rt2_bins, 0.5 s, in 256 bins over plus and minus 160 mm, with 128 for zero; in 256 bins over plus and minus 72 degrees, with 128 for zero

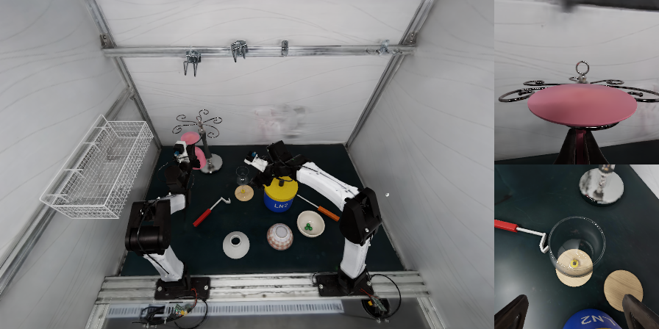R 392 22 180, 31 61 -73, 90 -44 2, 92. L 490 293 276, 95 -17 25, -17 -99 -1, 8. Camera -131 64 888, 64 -1 -77, -2 -100 0

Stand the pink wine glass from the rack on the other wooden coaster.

0 128 128 128 128 128 128 0 135 117 126 128 128 125 255
